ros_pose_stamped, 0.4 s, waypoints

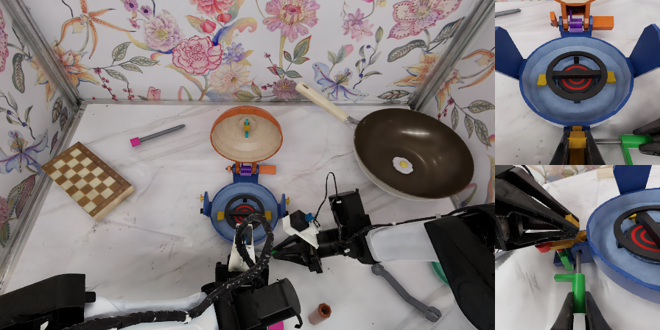R 234 -74 33, -6 93 -37, 97 -3 -23, 12. L 229 8 63, 86 -3 -51, -4 -100 -1, 15. Camera 8 8 696, 58 -1 -81, 0 -100 1
right_pose: {position: {x: 0.2341, y: -0.0742, z: 0.0326}, orientation: {x: -0.638, y: -0.529, z: -0.328, w: 0.454}}
right_gripper: {position: 0.0122}
left_pose: {position: {x: 0.2288, y: 0.0075, z: 0.0626}, orientation: {x: 0.870, y: -0.017, z: 0.493, w: 0.007}}
left_gripper: {position: 0.0146}

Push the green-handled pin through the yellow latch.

right_pose: {position: {x: 0.2353, y: -0.0740, z: 0.0319}, orientation: {x: -0.640, y: -0.528, z: -0.328, w: 0.451}}
right_gripper: {position: 0.0000}
left_pose: {position: {x: 0.2285, y: 0.0108, z: 0.0586}, orientation: {x: 0.869, y: -0.014, z: 0.495, w: 0.003}}
left_gripper: {position: 0.0000}
